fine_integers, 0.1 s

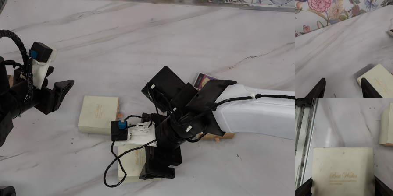R 157 35 71, -11 50 -86, 99 14 -5, 91. L 314 249 124, 81 -40 -42, -47 -88 -9, 61. Camera -111 9 707, 55 4 -83, 8 -100 1
15714,3456,7143,-17697,-20078,-4260,9104,31405,24894,12382,24063,-6780,15669,6072

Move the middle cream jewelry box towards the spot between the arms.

15789,3998,5024,-17222,-20314,-4835,8854,29472,22168,12192,22870,-9099,13700,5591
